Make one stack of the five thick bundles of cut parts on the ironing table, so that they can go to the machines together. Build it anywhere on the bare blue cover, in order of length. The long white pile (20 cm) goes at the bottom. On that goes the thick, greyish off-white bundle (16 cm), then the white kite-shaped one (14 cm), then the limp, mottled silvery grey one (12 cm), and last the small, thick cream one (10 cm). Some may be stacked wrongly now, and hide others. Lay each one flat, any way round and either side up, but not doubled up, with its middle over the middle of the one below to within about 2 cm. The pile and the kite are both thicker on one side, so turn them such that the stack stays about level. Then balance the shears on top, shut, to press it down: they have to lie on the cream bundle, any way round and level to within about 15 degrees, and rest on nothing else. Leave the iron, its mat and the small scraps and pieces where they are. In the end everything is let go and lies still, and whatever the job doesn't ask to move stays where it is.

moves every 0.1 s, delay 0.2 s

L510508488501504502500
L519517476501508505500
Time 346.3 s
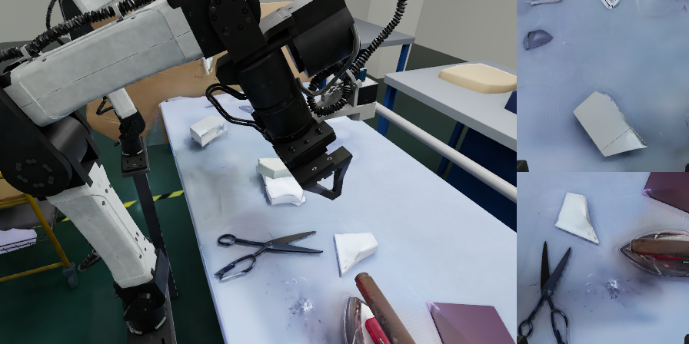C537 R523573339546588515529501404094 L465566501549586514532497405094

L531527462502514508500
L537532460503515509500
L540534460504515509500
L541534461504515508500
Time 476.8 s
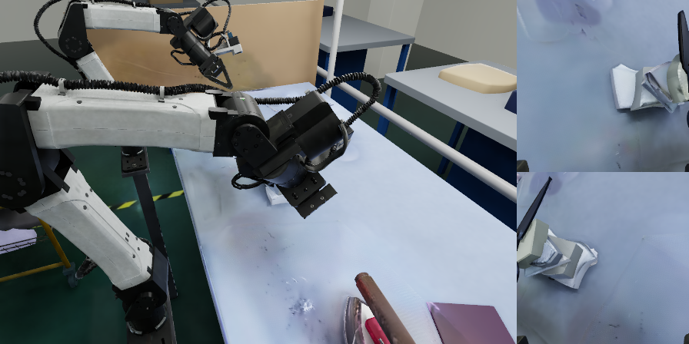C537 R523595368537566565553543427094 L483588484571564471502457410094

hold
hold
hold
hold
hold
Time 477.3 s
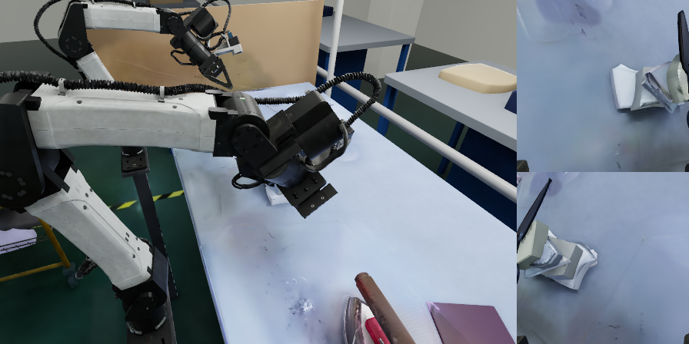C537 R523595368537566565552543427094 L483588484571564471502457410094

hold
hold
hold
hold
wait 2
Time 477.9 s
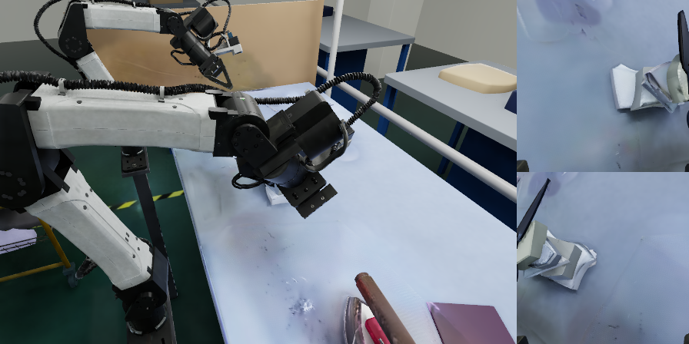C537 R524595368537567565552543426094 L483588484571564471502457410094

done
